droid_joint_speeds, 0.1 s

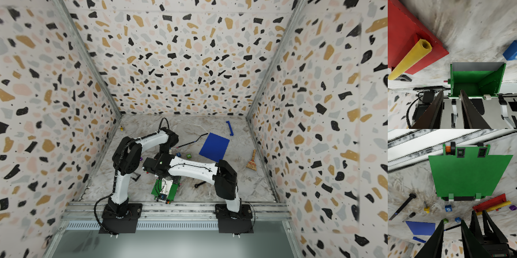R joints 73 110 97 -75 11 -94, 142 40 123, 20 -5 -98, 24 97 0, 30. L joints -36 122 93 -89 11 -19, 218 109 65, -48 11 -87, -23 -97 1, 31. Camera -133 -52 872, 64 -3 -76, 0 -100 4

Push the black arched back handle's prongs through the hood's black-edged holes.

[-0.13, -0.22, -0.25, 0.19, -0.25, 0.19, 0.68, 0.01, 0.00, -0.03, 0.01, 0.03, -0.01, 0.66]
